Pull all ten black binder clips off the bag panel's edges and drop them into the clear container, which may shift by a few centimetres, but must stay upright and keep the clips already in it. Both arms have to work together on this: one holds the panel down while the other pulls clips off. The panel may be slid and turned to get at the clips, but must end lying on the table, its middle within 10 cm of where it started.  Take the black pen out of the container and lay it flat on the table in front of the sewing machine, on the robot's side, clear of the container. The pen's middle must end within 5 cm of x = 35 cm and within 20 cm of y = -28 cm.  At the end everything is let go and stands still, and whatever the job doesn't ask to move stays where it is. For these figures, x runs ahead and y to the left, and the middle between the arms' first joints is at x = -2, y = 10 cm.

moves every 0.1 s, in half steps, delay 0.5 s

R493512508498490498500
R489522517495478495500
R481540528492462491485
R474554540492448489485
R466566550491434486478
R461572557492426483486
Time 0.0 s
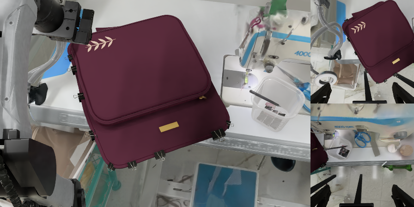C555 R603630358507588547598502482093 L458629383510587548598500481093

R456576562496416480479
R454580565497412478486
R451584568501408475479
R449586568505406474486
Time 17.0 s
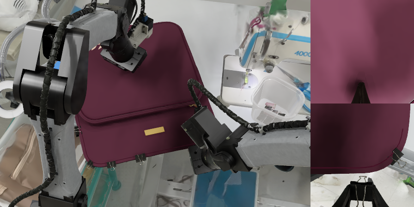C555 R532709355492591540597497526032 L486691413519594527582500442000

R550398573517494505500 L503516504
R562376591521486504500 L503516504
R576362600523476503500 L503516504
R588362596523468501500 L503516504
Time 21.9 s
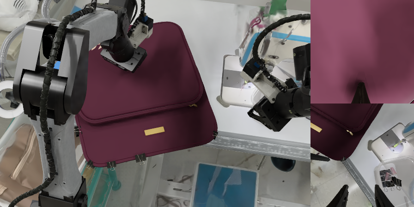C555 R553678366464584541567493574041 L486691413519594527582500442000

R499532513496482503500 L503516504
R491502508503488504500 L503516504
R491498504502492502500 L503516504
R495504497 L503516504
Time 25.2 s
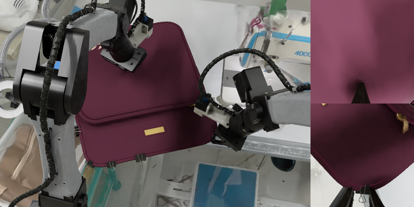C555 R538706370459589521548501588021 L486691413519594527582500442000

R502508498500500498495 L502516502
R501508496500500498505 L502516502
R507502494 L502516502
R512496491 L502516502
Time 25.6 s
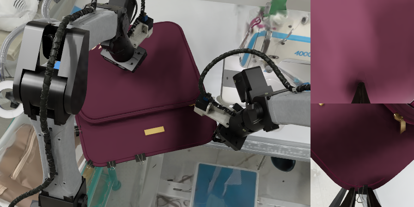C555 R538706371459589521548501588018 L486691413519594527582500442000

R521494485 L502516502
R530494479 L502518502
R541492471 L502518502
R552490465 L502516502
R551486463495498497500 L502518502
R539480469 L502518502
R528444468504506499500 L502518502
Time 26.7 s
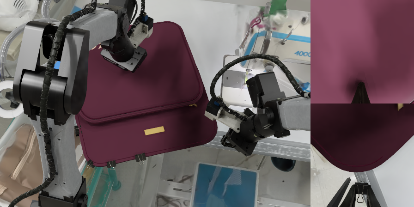C555 R546707367461589523550500586018 L486691413519594527582500442000

R591376532500536508500 L502518502
R594402539498530511500 L502518502
R590424538497524513500 L502518502
R575468535493514516500 L502516502
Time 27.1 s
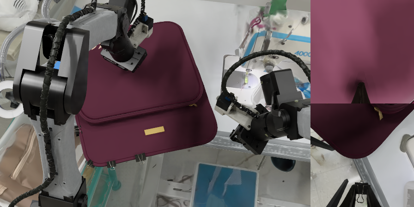C555 R550691366462586535558493581018 L486691413519594527582500442000

R565500535491508516500 L502518502
R543532528493502514500 L502516502
R527548523494500511500 L502518502
R507524515502496508500 L502516502
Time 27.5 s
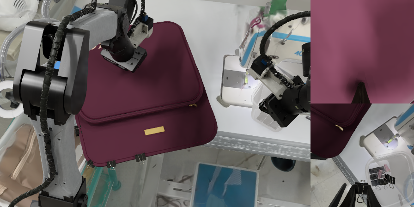C555 R568674377469583547575491565018 L486691413519594527582500442000

R498502509505494505500 L502518502
R494486499505494505500 L502516502
R493484497505494505500 L502518502
R492484493503494505500 L502518502
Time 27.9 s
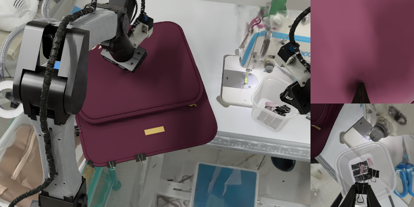C555 R579681383469585543581500559018 L486691413519594527582500442000

R494486493503496505500 L502518500
R494488491 L502518502
R496488491 L502518502
R496490493 L502516502
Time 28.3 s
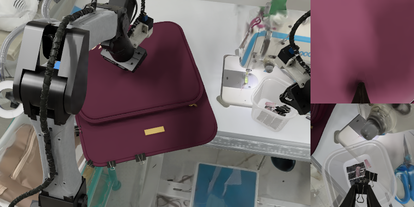C555 R579683385468584544581499559018 L486691413519594527582500442000

R498492492 L502516502
R499498494 L502516502
R501502496 L502516502
L502518502
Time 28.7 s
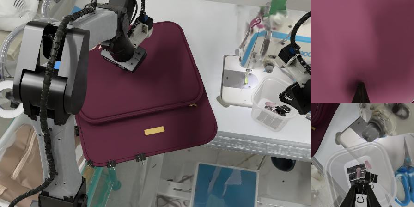C555 R579682385466583545580500560018 L486691413519594527582500442000

L502516502
L502516502
L502516502
R497518507 L502516502
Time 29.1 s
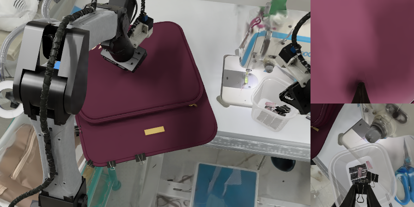C555 R578681384465582545579500561018 L486691413519594527582500442000

R496534511 L502516502
R495544517 L502518500
R496548521 L502516502
R496538521500500498516 L502516502
R496526519500500498516 L502516502
R499508516502500498511 L502516502
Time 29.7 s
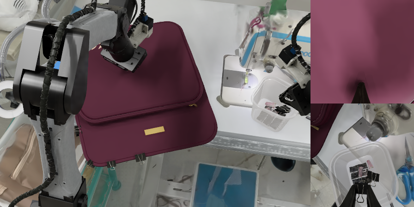C555 R578683383465582545579500561018 L486691413519594527582500442000

R501500512 L502516500
R505476505 L502516502
R508454500 L502516502
R503422495504504497500 L502516502
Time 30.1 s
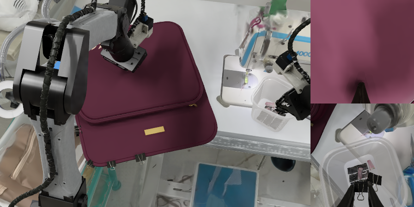C555 R578688384465583544579501561033 L486691413519594527582500442000

R494398491509506496500 L502518500
R468410476507510496500 L502516500
R445436463501514496500 L502516502
R412474449495520497505 L502516500
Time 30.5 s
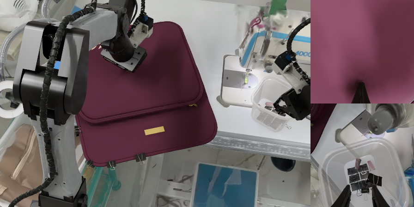C555 R578687384465583543579502561034 L486691413519594527582500442000

R395506438491526496505 L502516502
R384532435489534496505 L502516502
R380536444491540496500 L502516502
R376544455495546495500 L502518500
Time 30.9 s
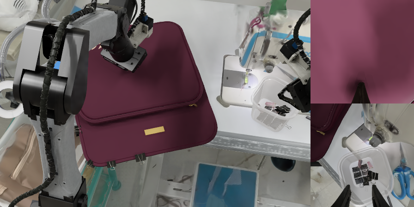C555 R573671381466580549580496560034 L486691413519594527582500442000

R371548460499550496500 L502518500
R368554465500554498500 L502518502
R369562468500556498500 L502516502
R372560476502556500505 L502516500
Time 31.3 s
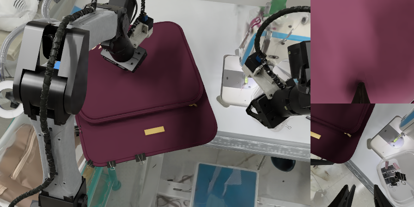C555 R550675367469584544580499559040 L486691413519594527582500442000

R368548483507552503505 L502516500
R368532493512548508500 L502516500
R376532493512544508500 L502516500
R399528497510538508500 L502516502
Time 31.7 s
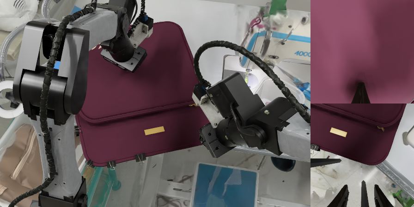C555 R526686353477589539586499551040 L486691413519594527582500442000

R420526498509532506500 L502516502
R455512508509526504500 L502516500
R476504513511520502500 L502516500
R494498518510514500500 L502516500
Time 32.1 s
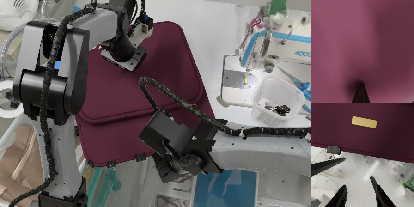C555 R505696346486591538592498538045 L486691413519594527582500442000

R497498517511510496500 L502516500
R497498517509508496500 L502516500
R497498517509506496500 L502516502
R499500513509504496500 L502516502
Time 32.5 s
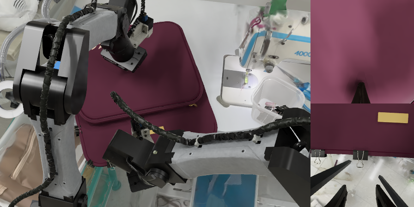C555 R495700343486591539596502529045 L486691413519594527582500442000

R500502508507502496500 L502516500
R499500504 L502516500
L502516500
L502516502
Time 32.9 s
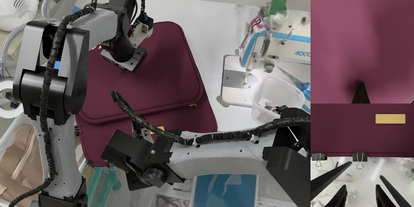C555 R495699345488590541597501526045 L486691413519594527582500442000

L502516500
L502516500
L502516500
R494506509 L502516500
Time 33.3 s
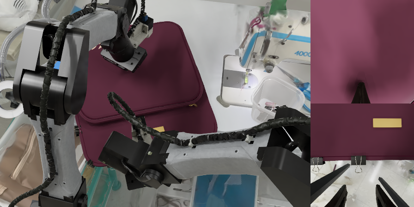C555 R495700345490589544597499525045 L486691413519594527582500442000

R490512519 L502516500
R484520532 L502516500
R482524539 L502516502
R482522543 L502516500
R483518536 L502516500
R485518526 L502516500
R489522515496496503500 L502516502
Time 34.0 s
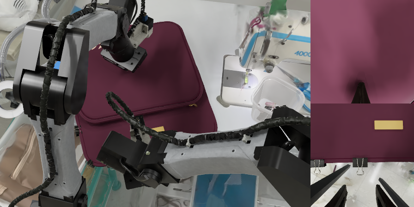C555 R494701347490589545597498524045 L486691413519594527582500442000

R493520508496496503500 L502516500
R495518505496496503500 L502518500
R495512505496498503495 L502518498
R497510505496498503495 L502518498
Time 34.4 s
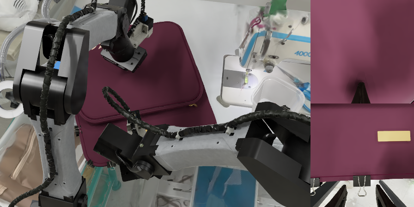C555 R492704353491589545597498523045 L486691413519594527582500442000

R499508504496498503490 L502518498
R499506504496498503490 L502518498
R499506504496498503490 L502518498
R498506502496498503490 L501518496
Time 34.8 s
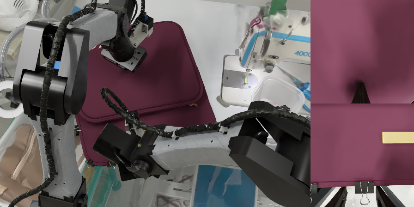C555 R491706353491589545597498524043 L486690414519594528582500442000

R496506501496498503490 L501518494
R493506497499496504490 L500520492
R493504497498496502490 L500520492
R495504497498498502495 L500520492
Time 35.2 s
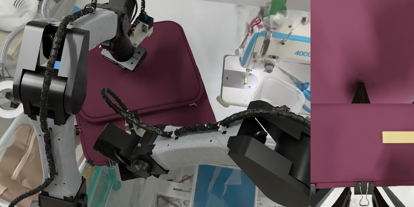C555 R492706354491589545597498524030 L486690414519594529582501442000

R495504497498498502495 L500518492494500499500
R495504497498498502495 L500518492494500499500
R495504497498500502505 L500518490494500499500
R498500490 L500518490494500499500
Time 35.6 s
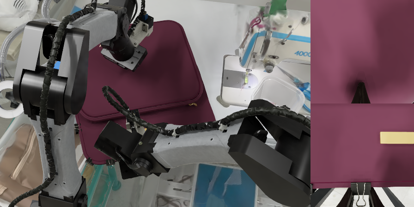C555 R492706354491589545597498524024 L486690414520594529582501442000

R499496486 L500518490494500499500
R503494477 L500518490492500500500
R507494466 L500518490492500500500
R510490453 L500518490492500500500
